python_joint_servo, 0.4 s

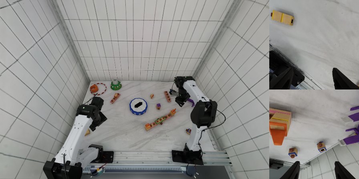R joints 10 115 107 -89 18 -37, 355 -330 155, -10 -31 -95, 69 -71 16, 56. L joints -9 60 62 -83 -8 -54, 169 301 189, 17 11 -98, 72 -69 4, 62. Camera -129 61 893, 65 0 -76, 0 -100 0
right.servo_j([0.173, 2.003, 1.859, -1.554, 0.306, -0.654])
right.gripper.move(0.056)
left.servo_j([-0.150, 1.052, 1.086, -1.455, -0.132, -0.951])
left.gripper.move(0.062)

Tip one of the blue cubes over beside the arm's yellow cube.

right.servo_j([0.072, 1.927, 1.672, -1.467, 0.411, -0.957])
left.gripper.move(0.063)
